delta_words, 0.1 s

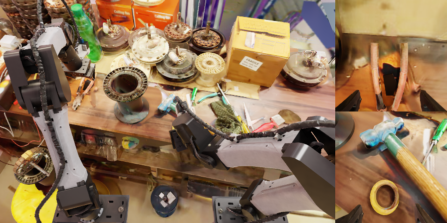R 54 656 355, -22 69 69, 95 -2 32, 67. L -331 640 584, 2 98 20, 99 1 -14, 76. Camera 686, 0 84 55, 100 -1 0

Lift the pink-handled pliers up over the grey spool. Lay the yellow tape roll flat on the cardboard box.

R left 11 up 1 away 14 tipaway 1 ccw 1 tipleft 2 open 1 L down 17 away 3 tipaway 0 open 1
